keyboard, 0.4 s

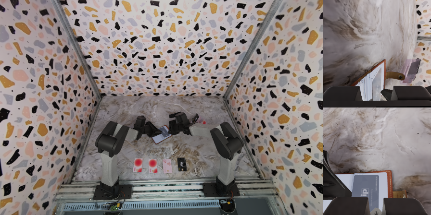R 79 864 503, -56 70 44, 79 31 52, 0. L 14 853 496, 70 54 46, 45 -84 30, 13. Camera 883, 2 75 66, 100 -3 0

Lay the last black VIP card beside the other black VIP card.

L> f1
